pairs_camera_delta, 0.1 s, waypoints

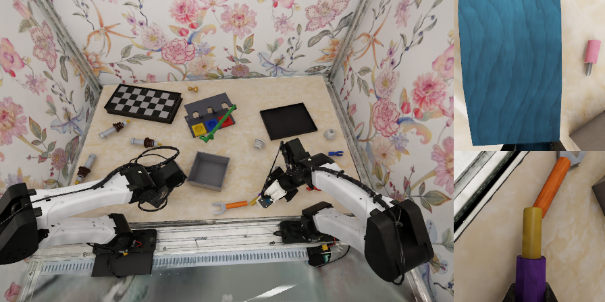R 139 141 826, -49 44 75, -59 -80 9, 22. L -218 129 836, -8 10 99, 57 -81 13, 25. Camera 834, -3 -53 -85

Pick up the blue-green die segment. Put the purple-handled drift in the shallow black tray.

R: position x=+0 y=-3 z=-7 rotation rx=+5.0 ry=-2.4 rz=+1.3 grip=-22 | L: position x=-1 y=-5 z=-2 rotation rx=+1.6 ry=-0.3 rz=+0.2 grip=-25
